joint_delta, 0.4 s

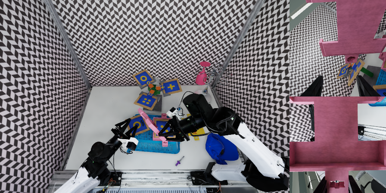R joints 50 74 98 -70 -41 72, 105 -14 380, -16 82 -55, -17 -57 -81, 32. L joints -43 23 18 19 -1 61, 196 127 311, 72 -66 23, -18 -50 -85, 57. Camera -107 58 905, 63 1 -78, -1 -100 -1

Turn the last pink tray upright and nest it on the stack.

R560516530366718441468 L502498488477501498501
